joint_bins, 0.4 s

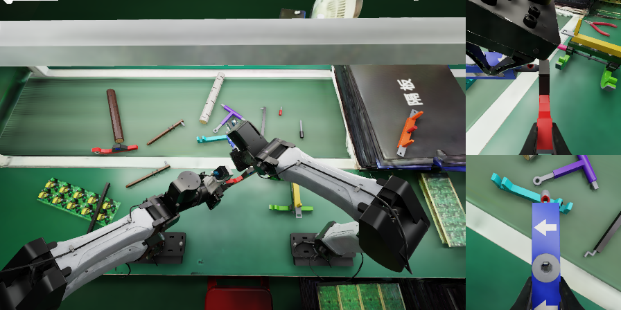R joints 46 91 60 -30 8 13, 284 -11 112, 43 25 -87, 51 -86 0, 26. L joints -46 58 13 14 11 6, 184 31 101, 44 -74 -51, -86 -51 1, 14. Camera 3 5 773, 38 2 -92, 1 -100 -2

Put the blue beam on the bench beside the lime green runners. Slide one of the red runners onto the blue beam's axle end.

128 128 128 129 128 128 0 135 131 129 128 134 132 0
